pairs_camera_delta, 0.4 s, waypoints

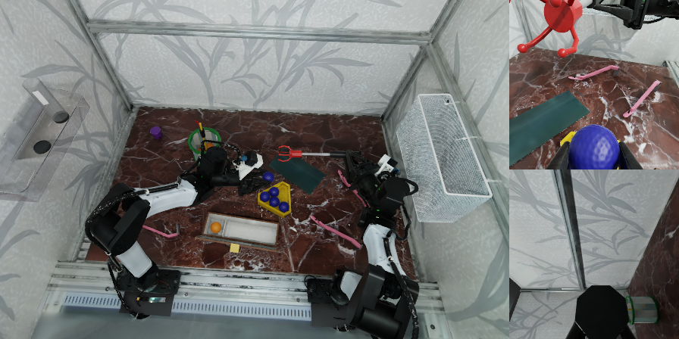R 285 -40 857, -37 -79 49, -1 53 85, 19. L 35 27 903, 96 2 29, 15 82 -56, 38. Camera 972, 0 -51 -86

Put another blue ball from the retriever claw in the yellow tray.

R: position x=+24 y=-32 z=+19 rotation rx=+0.6 ry=+7.4 rz=+11.7 grip=-19 | L: position x=+25 y=+48 z=+36 rotation rx=-2.4 ry=-19.5 rz=+3.3 grip=-38
